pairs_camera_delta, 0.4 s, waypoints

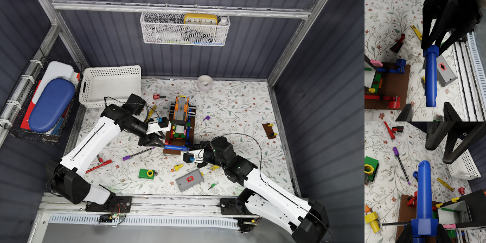R 20 117 827, -80 -15 58, 12 -99 -10, 26. L -82 80 809, 72 47 51, -6 77 -63, 36. Camera 981, 2 -48 -88

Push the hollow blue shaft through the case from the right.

R: position x=+2 y=-2 z=+0 rotation rx=+0.2 ry=+0.0 rz=-0.1 grip=-26 | L: position x=-2 y=+4 z=-1 rotation rx=-0.5 ry=+0.2 rz=+0.8 grip=+1
